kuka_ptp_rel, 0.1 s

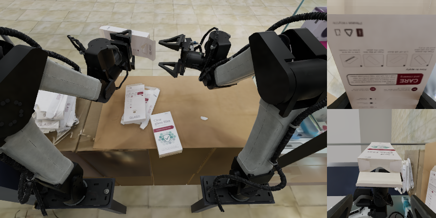R joints 10 107 50 57 -63 92, 399 -18 201, 29 96 0, -2 1 -100, 83. L joints -18 97 40 55 -1 -90, 455 97 206, 96 -29 -2, 2 0 100, 81. Camera -85 -5 555, 58 -3 -82, -2 -100 2

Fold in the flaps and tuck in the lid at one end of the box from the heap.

R: PTP_REL {A1 -0.32, A2 -0.03, A3 0.06, A4 -0.17, A5 -0.09, A6 0.00}
R: GRIP(78.0)
L: PTP_REL {A1 -0.10, A2 -0.04, A3 -0.03, A4 -0.01, A5 0.68, A6 0.02}
L: GRIP(78.7)
